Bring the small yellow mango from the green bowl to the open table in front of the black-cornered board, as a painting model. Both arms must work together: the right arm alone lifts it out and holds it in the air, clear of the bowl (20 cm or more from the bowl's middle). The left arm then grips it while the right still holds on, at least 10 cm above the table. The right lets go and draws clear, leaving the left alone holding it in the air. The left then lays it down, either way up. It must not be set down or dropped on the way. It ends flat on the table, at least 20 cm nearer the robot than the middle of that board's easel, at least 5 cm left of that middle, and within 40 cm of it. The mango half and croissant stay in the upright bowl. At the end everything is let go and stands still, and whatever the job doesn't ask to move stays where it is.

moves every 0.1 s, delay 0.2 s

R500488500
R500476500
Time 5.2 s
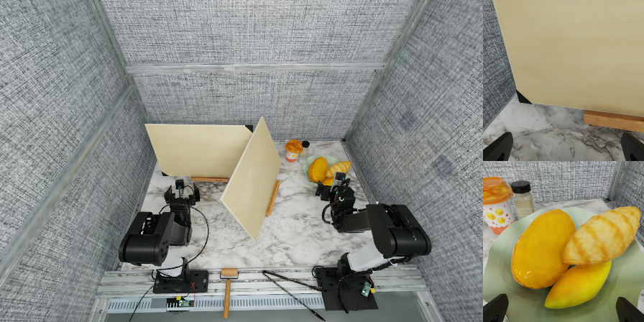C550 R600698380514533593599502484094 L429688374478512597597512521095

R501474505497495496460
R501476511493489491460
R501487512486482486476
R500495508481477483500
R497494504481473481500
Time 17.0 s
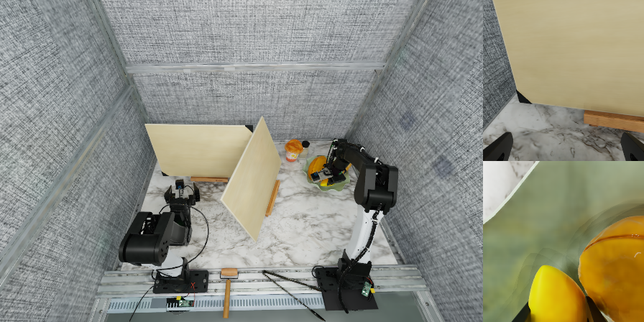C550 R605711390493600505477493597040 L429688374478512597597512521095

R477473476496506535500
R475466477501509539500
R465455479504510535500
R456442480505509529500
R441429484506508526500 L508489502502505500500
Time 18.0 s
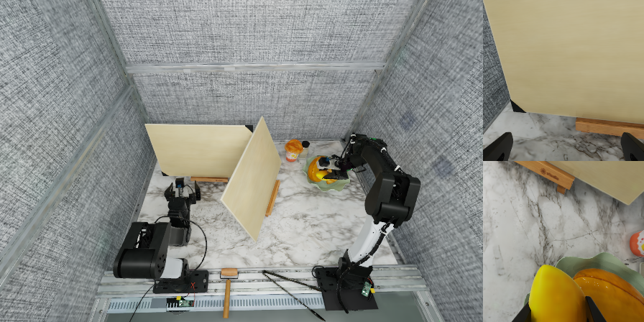C550 R586683381442580516500481598040 L433680374486507599599510513095

R431433482498507529500 L555447500498535502500
R433431482498506529500 L554451496496535502500
R435430481497504529500 L553449491495534502469
R437430479497503529500 L552445485496534502469
R440427479497501529500 L552444480496534502483
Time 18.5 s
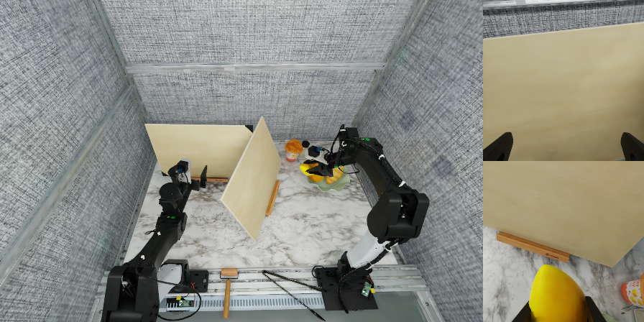C550 R561662375425563521513482598040 L451651376524496597597510476088

R443425478497500529500 L553444475497534502500
R445423478496498529500 L557449469496535503500
R447422476496497528500 L559452465496535503500
R449421475496495527500 L563459462497535504500
R451420473497495527500 L565467461497534504500
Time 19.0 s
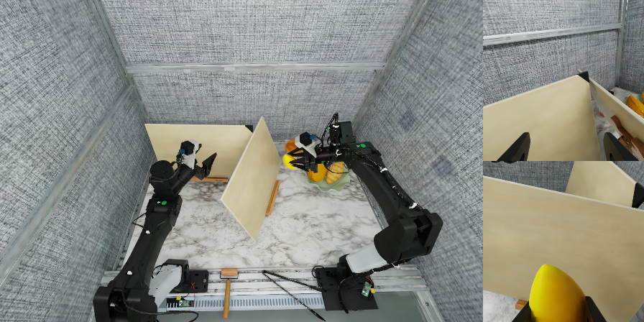C550 R538639368411540522519490598039 L469625370560495580580513441064

R458425474497495525500 L561479463497530505500
R464430476498495524500 L554485465498526504500
R473440480499496520500 L541490471499519504500
R479449483500497517500 L533493476500515503500
R487460486501498513500 L522494483501510502500
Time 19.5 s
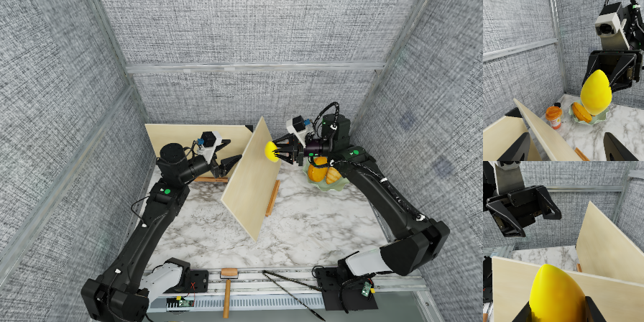C550 R520616360402516515516501599039 L494612357587498550549515414064

R492466488503499511500 L516493488501507501500
R497474491503500508500 L508493493501504501500
R499480492504500505500 L504492495502503501500
R500485492504499504500 L501492496
R500486491504499503500 L501493496
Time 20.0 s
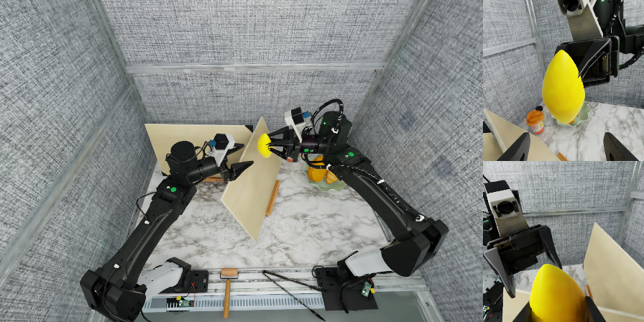C550 R515607358401505513514505599039 L502612352592500540539514409064

R501486491504499503500 L501493497
R501487491504499503500 L501492497
R501488492504499503500 L501493497
R501490493504499502500 L500496498
R501495496
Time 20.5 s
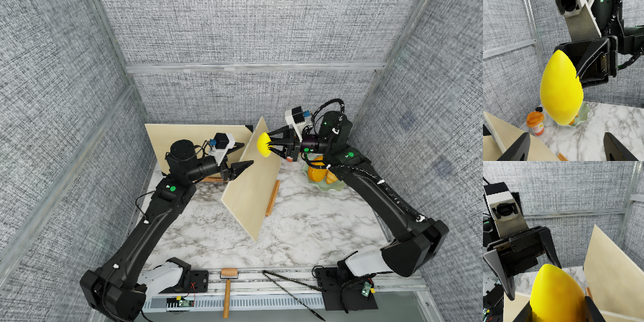C550 R515605357401503513513505599039 L502611351592500539538516409064

hold
R499503501
R499503501
R499503501
R499503501
R499503501
R499503501
R500503501
R500503501
R500503501
R500503501
R500503501
R499502501
R500502501
R500501501499500500506
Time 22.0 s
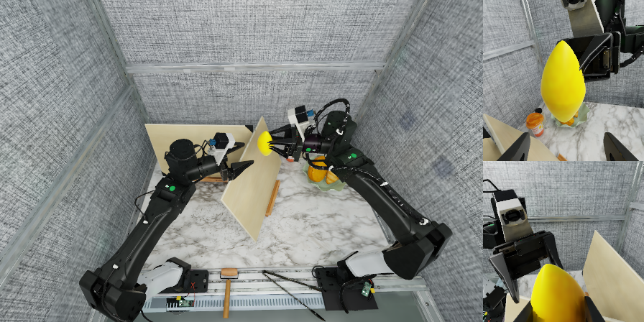C550 R515603356401501513513502599038 L502610351592500538537516409064

hold
L510499506499499500500
L519498511497499501500
L527499514497499501500
L527502517497497501500
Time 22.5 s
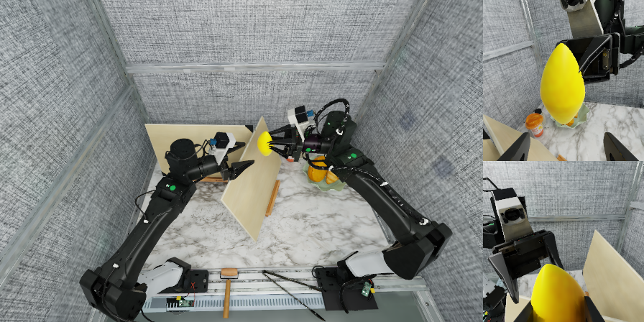C550 R515603356401502513513502599038 L504610351593500537536516408064

L523504515498496501500
L519502514499496500500
L512500511500496500500
L507497509501497499500
L503496506502497499500
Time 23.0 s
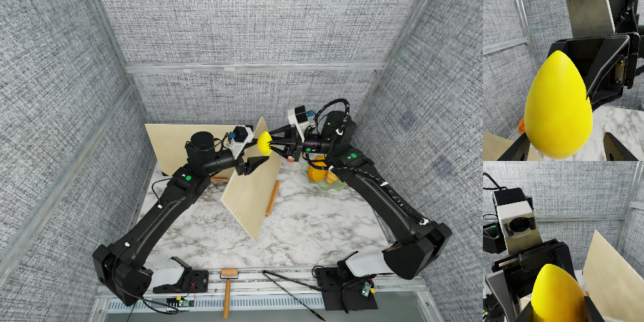C550 R515603356401502513513502599038 L515611356593504536535514407064

L501496504502498499500
L501496502502498499495
L501496502502498498495
L501496502502498498492
L500496502502498499492
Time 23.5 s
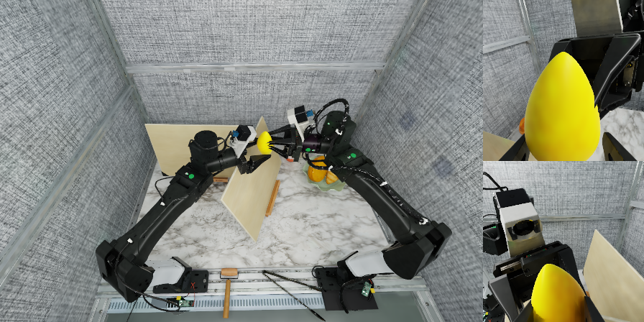C550 R515603356401502513513503599037 L516611357593504537536513408061

L500497502501499499492
L501499501501500499492
L500499500500500499492
L500499500500500500492
L500500500500500500492
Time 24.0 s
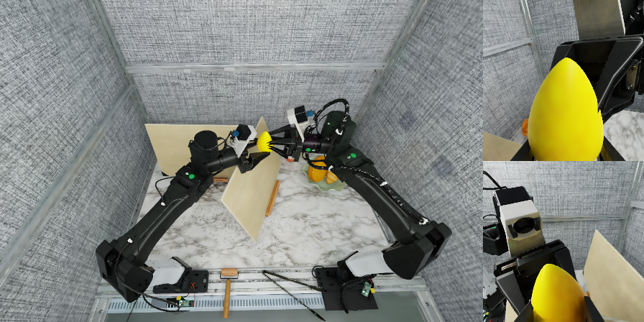C550 R515603356401501513513503599037 L516610357592503538538515409048

L500500500500500500492
L500500500500500500495
L500500500500500500506
hold
hold
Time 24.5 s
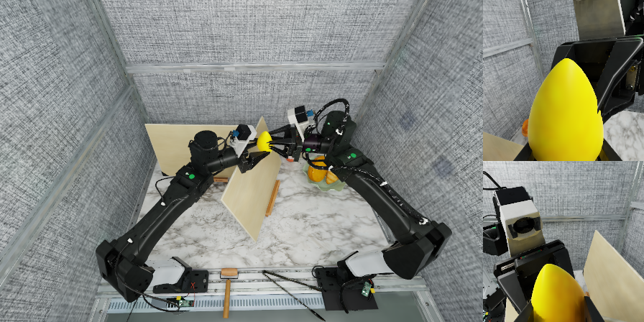C550 R515603356401501513513503599037 L516610357592503539538515409045

hold
hold
R500501500500500500525
R500501500500500500525
R500501500500500500515
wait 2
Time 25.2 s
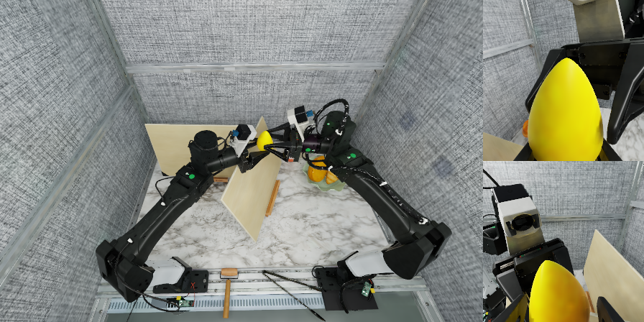C550 R515604356401502513513503599061 L516610358592502539538515409045

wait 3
R511499498
R522498497
R540496494501502500500
R554491488502502501500
R565484487503508501500
R567482487502512500500
